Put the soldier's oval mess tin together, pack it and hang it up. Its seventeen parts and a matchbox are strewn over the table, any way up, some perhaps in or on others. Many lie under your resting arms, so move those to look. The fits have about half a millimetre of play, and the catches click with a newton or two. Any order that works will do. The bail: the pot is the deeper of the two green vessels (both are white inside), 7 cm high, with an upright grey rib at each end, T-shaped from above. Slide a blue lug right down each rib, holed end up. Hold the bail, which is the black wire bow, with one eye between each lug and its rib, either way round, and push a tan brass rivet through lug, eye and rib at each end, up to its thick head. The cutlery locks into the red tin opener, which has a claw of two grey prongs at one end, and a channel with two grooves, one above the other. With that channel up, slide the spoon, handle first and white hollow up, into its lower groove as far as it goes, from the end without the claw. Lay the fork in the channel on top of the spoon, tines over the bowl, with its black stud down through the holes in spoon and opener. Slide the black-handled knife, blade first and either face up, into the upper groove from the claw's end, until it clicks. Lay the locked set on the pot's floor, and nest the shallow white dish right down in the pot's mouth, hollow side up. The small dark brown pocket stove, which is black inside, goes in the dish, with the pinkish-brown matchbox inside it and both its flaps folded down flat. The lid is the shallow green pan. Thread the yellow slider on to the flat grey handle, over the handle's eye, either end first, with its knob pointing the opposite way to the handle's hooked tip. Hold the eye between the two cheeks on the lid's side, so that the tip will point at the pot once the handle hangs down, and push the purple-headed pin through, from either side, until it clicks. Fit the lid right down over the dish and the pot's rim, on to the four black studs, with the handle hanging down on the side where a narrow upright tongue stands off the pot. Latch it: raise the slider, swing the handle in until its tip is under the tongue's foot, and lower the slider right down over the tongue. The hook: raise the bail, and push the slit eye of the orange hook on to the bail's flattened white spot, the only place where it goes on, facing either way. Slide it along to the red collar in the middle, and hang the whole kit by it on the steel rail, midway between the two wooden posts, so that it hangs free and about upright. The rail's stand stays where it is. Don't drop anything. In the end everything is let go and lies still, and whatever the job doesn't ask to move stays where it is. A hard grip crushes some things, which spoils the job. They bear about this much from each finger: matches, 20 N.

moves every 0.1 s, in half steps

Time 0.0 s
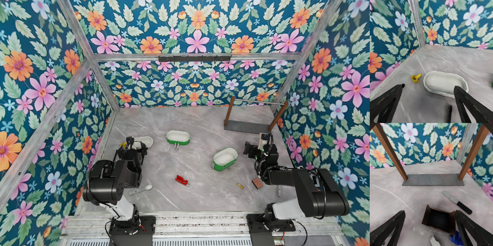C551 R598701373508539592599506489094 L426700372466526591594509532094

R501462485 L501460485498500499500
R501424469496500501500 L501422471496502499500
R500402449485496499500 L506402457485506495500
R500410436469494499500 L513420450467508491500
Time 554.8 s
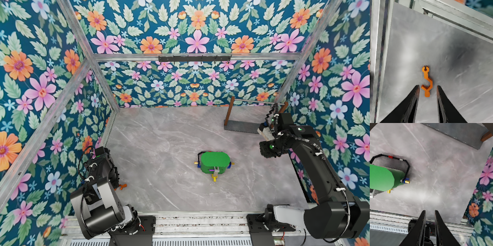C551 R592676343495597526598500520018 L409714318480598494469499595032

L483496479494486512500
L486494483494490510500
L487494487494494510500
L489494486494496510500
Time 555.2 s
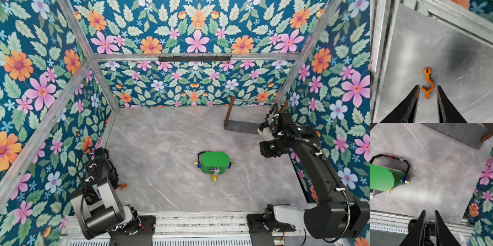C551 R592676343495597526598500520018 L408714317480598493464499593032

L489494486494496510500
L489494488494496510500
L491496488494498508500
L494498491495500503500
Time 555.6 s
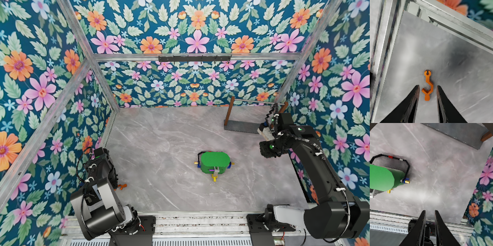C551 R592676343495597526598500520018 L407714316476597492463499593032

L498498492
L501500496
hold
hold
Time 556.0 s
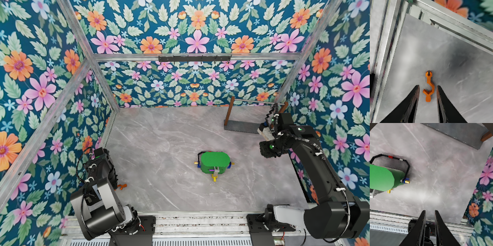C551 R592676343495597526598500520018 L407713315476597491463500593032

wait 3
L498514499
L495526497
L495530497
L494532501
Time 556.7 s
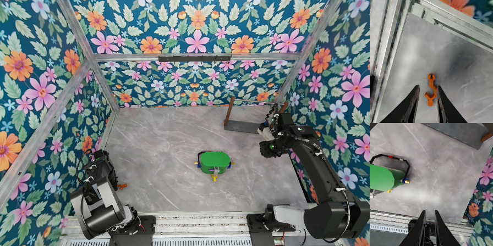C551 R592676343495597526598500520018 L406716314477597489462501593032

L493528506
L491528506
L493524506
L494522508
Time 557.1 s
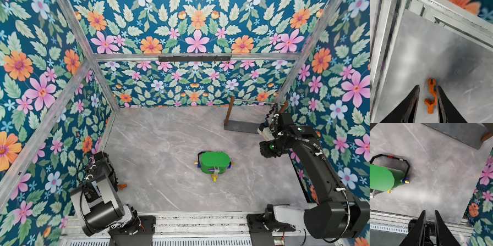C551 R592676343495597526598500520018 L406719313476597489463501593032

L494522508
L495524505
L497520505
L497514505
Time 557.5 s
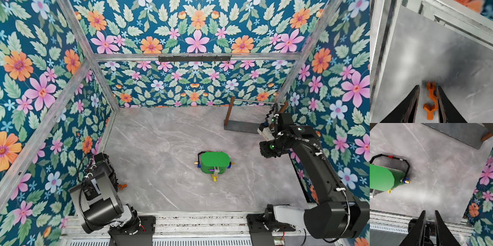C551 R592676343495597526598500520018 L405722313476597489463501593032

L497508507
L499508504
L501508504
L501508504
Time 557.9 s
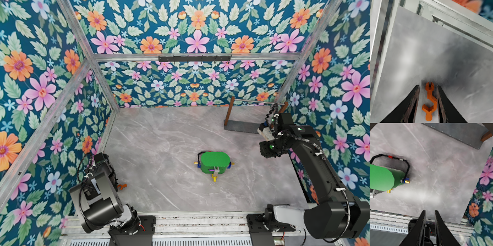C551 R592676343495597526598500520018 L405722314476597490463500593032

L500506502
L500504502
hold
hold
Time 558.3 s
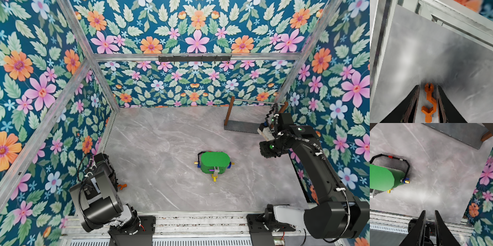C551 R592676343495597526598500520018 L404722314476597490463500593032

L502502501500500500468
L502500500500500500468
L502500500500498500486
L502500500500498500486
L502500500500500500486
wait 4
R484500491509488496500 L508470500500502500490
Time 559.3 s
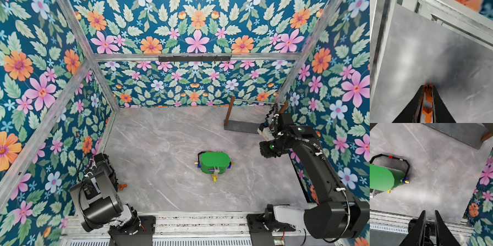C551 R592676343495597526598500520018 L405723314476597490463500593015

R466500485519476494500 L515442503500506498490
R470500486517476494500 L513442503
R468500487521474493500 L532444515503518497490
R470502493524472490500 L559456515503530493490
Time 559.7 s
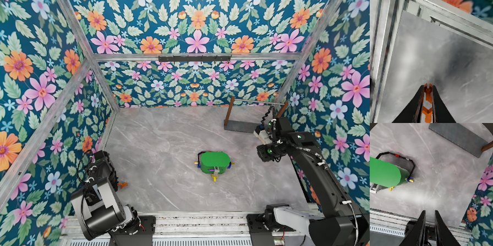C551 R587675340494594533595496531018 L408716315476597492469500595015

R469508491520472489500 L560466513500530492490
R467502491524470490500 L566466511502534491490
R466500496528470489500 L571468512500536490490
R472502494524474490500 L562470512502532491490
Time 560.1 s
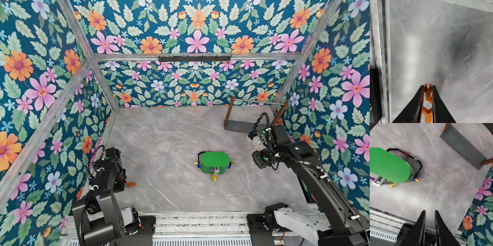C551 R580675337492591541589488545018 L419713316480598496488501599015

R470500495526472490500 L565468514502534491490
R467498498528470489500 L570464517504536491490
R471502499524474490500 L560466519504532491490
R469500497527472492500 L564464520506532490490
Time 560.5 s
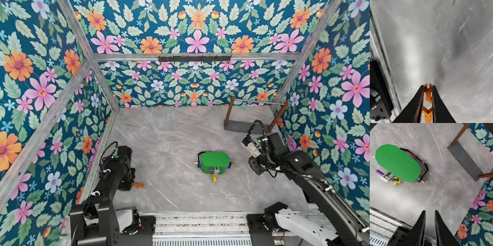C551 R576675334489587548581481555018 L429711318483599499506502600015

R467500498529472491500 L570462519506534488490
R469500497527474492500 L564466518506530490490
R467498498529474491500 L568462519506532490490
R465496500531472491500 L572462520506532490490
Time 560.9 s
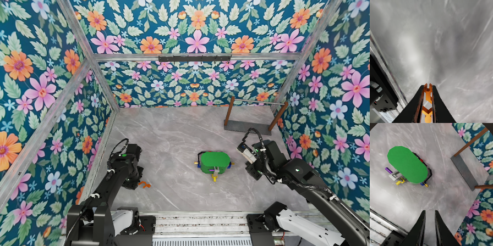C551 R570675332483582555570470565018 L440707320488599503526500596015

R469498501527476492500 L564464518506528490490
R467496499529474491500 L568464519506530488490
R463494498531472493500 L572466518504532489490
R467498498527476494500 L563468516502528489490
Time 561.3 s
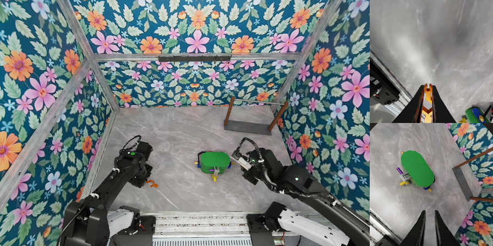C551 R564676329477576561557460572018 L451704322494600506544497590015

R467494499529476493500 L570468519504532489490
R463494500531474493500 L574466518504534489490
R467494499527478494500 L567468515504532489490
R465494498530476495500 L572466518504536489490
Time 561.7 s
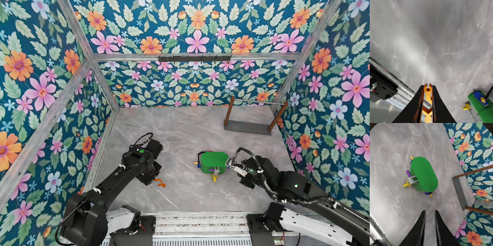C551 R558676327471571564545450574018 L461701324499600507558495582015

R460490497532474495500 L576466519503538487490
R467494498528476496500 L570468517504536489490
R463492498530476495500 L576466517505538486490
R460490497532474497500 L578464519505540486490
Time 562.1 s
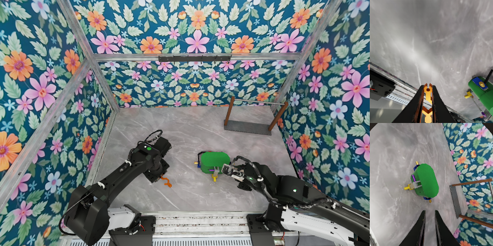C551 R553676324464565567532441574018 L471698325505600507571492570015

R462492495528476498500 L571468521506536488490
R462490495528474498505 L577466521506538488490
R457486494530472497505 L581466520505542486490
R462490495526476498500 L572466518505536486490
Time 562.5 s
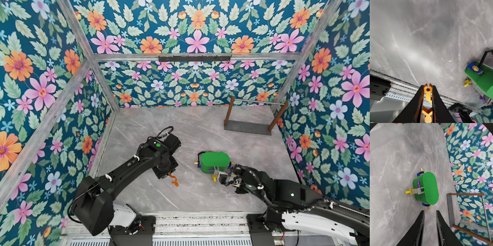C551 R547676322456559567518432571022 L482695328510599506582488555015

R459490493528474498500 L576464517505540486490
R455488492531472499500 L582464518505542486490
R461490493529474499500 L574466518505538486490
R457486490529472499500 L578466517505540486490
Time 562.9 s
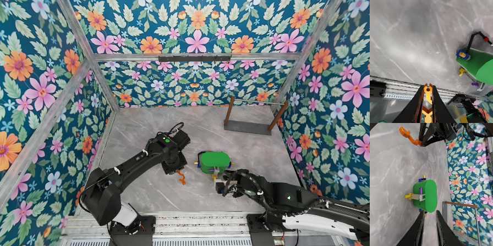C551 R542676320449554566505425565022 L492692330516599504590484540015

R454484488531470499500 L582464516505544486490
R458486489527474500500 L573466516507538486490
R456488488529472499500 L579466514505542485490
R454488486531470499500 L579466512505544485490
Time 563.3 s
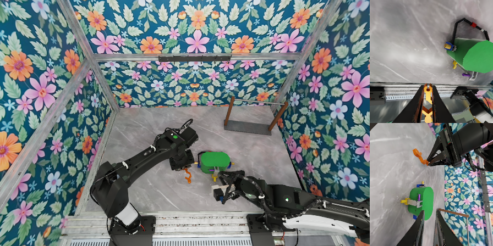C551 R537675318441548565494417556022 L502689332520598501595480523015

R458488485527472500500 L575466513505540486490
R458490485525472500500 L572468510505538486490
R459488485521474501500 L561470506504534489490
R461490484519474502500 L560470509504532489490
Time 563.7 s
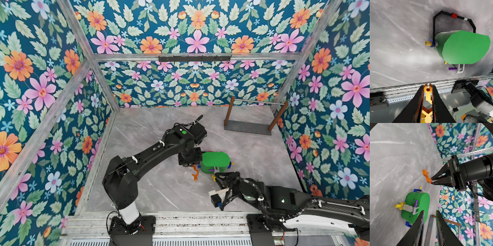C551 R532674316435544562485413546022 L512686334525597499597476506015

R465492483517476502500 L553474506504530489490
R472492486515480505500 L542478503502524491490
R472494486515480505500 L529480499502516491490
R472494486513482503500 L520482499503512493490
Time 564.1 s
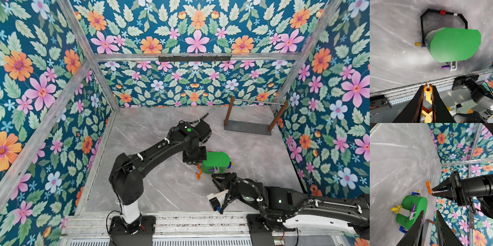C551 R529675315431542559479410539022 L517685335526596497596474498015

R470492484513480503500 L516484500503508493490
R472492484513480503500 L515484503503506493490
R472492484514480505500 L517484502503506493490
R474492486513482503500 L517484502503506493490
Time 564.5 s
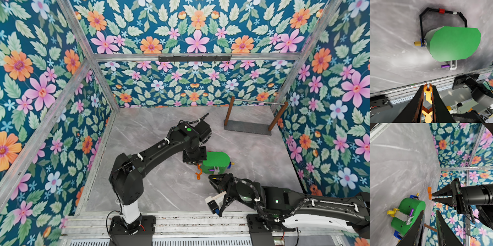C551 R526675314429542556474410534022 L517685334526596496596473497015

R478492487512486506500 L515486503503504495490
R483492490508490506500 L509494502
R488492493506492507500 L504500501
R492496494504494507500
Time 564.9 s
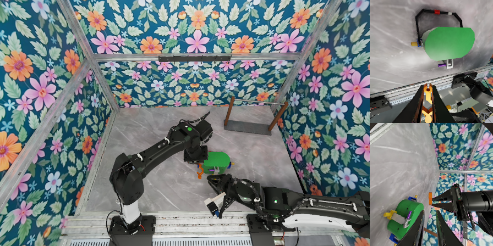C551 R524675313427540555472409530022 L518683335528596497596472495015

R492496494503494505500
R495498495503496505500
R495496495501496506500
R495494497501498506500
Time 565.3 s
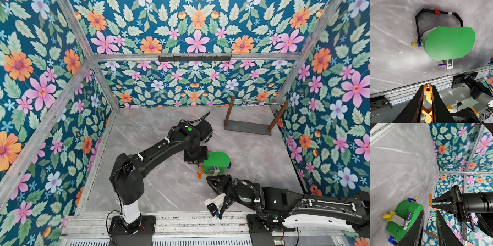C551 R524675312425539554473408529022 L518683335528596497596472495015

R497494497
R500494498
hold
hold
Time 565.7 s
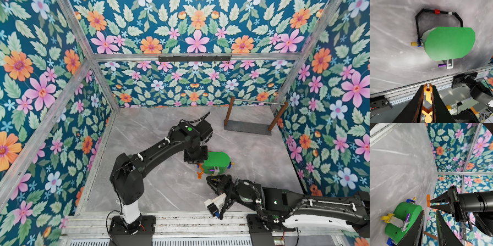C551 R523674312424537553475407528022 L518683335528596497596472495015

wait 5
R493508506
R484514510500498498500
R475518516
R471514517
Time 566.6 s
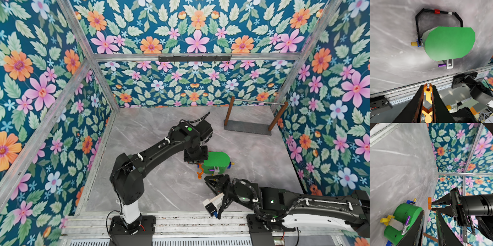C551 R521676313424539553473408528022 L518683334528596497596472494015

R478506513
R480500513501498506500
R481492515502498508500
R479498517
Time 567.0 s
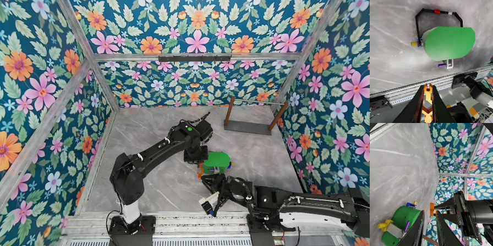C551 R519678314424539552473408528022 L518683334528596497596472494015

R484502512
R484498512
R484498512
R483500514
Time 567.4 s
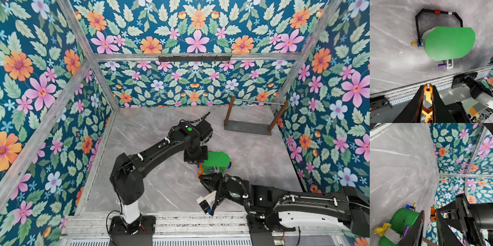C551 R516680316424539552472408528022 L518683334528596497596472494015

R485498514
R490494511
R494490508
R496490507
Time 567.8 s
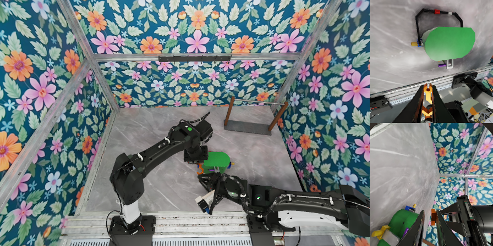C551 R515680316423539551472408528022 L518683335528596497596472494015

R496490507
R496492507
R495492505
R497492503
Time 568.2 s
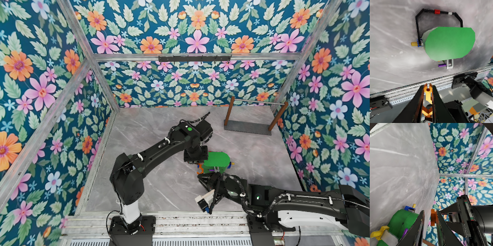C551 R515680317423539552473408528022 L518683335528596497596472494015

R497492503
R497490503
R496490501
R498492500
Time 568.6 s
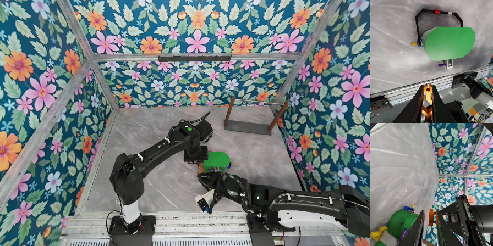C551 R515679317423538552473408528022 L518683335528596497596472494015

hold
hold
hold
R500500500500500500478
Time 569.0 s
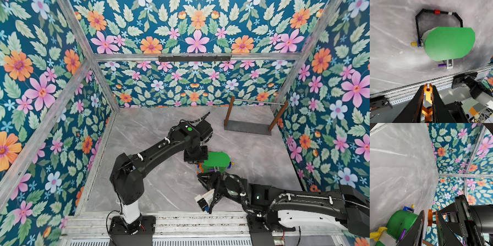C551 R515679317423538552474408528015 L518683335528596497596472494015

R500500500500500500478
R500500500500500500493
R500500500500500500494
R500500500500500500494
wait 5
L500500500500500498515
L500500500500500500515
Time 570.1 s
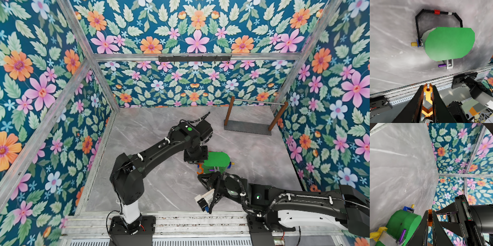C551 R515679317423538552474408528007 L518683335528596497596472494022

L500500500500500500513
hold
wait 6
L490474500
L481450505
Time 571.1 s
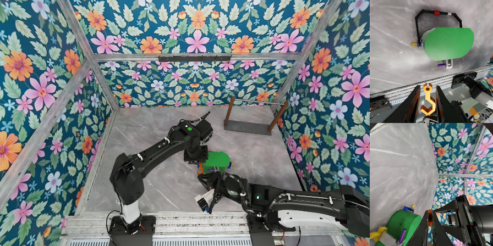C551 R515679317423538552474408528007 L519681335529596497596471494029

L482424512500504500500
L483414516500510500500
L487468534500520502500
L491528541499530504500
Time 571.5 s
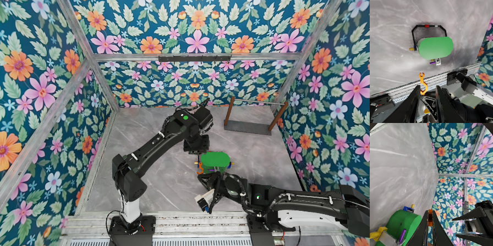C551 R515679317423538552474408528007 L519668340533594501594467488029

L496570544499534506500
L504578552503538503500
L508572560507540496500
L508570562511540493500
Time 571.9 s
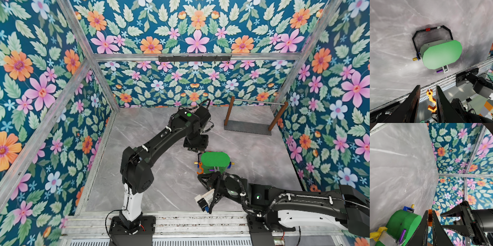C551 R515679317423538552474408528008 L519678348530595497591470473029

L507572564513540493500
L507576564513542493500
L506576562513540493500
L500580562513540493500
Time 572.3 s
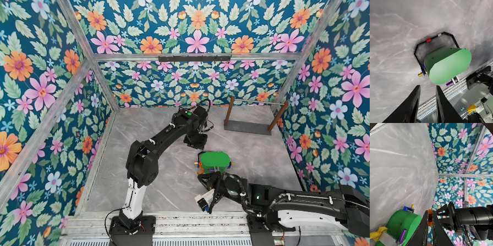C551 R515679317423538552474408528008 L520689358532595497584470456029

L498580560512540491500
L495578557512540491500
L497560540509530494500
L500556525507524494495
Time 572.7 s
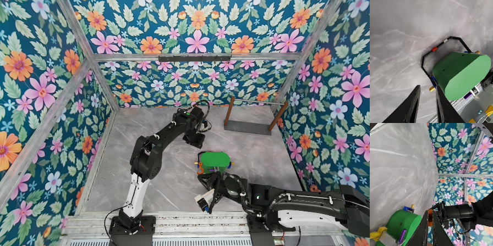C551 R515679317423538552474408528008 L519698366534594497576471442028

L501552512503518495495
L498554511501514496500
L496556511499510496500
L494552510500508498500
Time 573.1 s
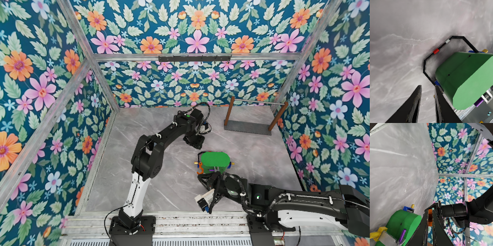C551 R515679317423538552474408528008 L520703367535594497572472436025

L496544507500506498500
L496538507500506498500
L495538505
L493540506
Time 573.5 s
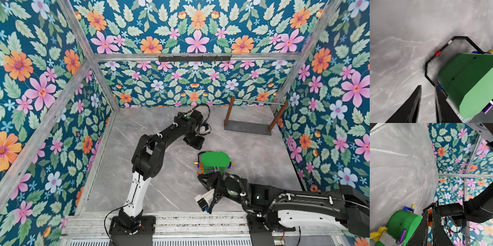C551 R515679317423538552474408528008 L520706368536593498570472434025

L493542504496504499500
L492536502
L492530500
L493524497
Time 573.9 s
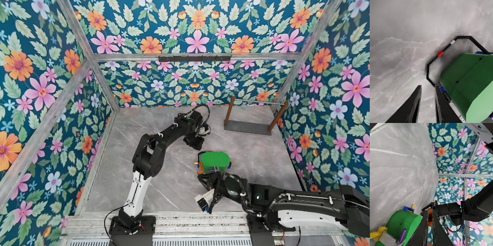C551 R515679317423538552474408528008 L520708369535593498569473433025

L493524497
L493524496
L493520496
L495514497
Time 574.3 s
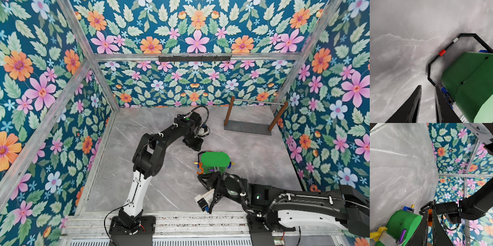C551 R515679317423538552474408528008 L519711369535593496569471434025

hold
hold
hold
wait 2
L505516497
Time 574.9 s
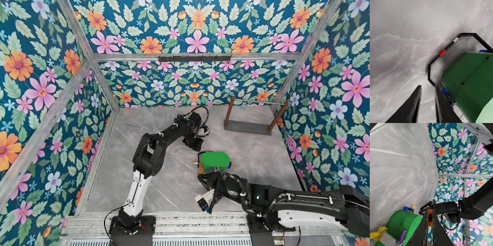C551 R515679317423538552474408528008 L519711369536593496569471433025

L511530493
L513534493498502500500
L515534494
L516528498
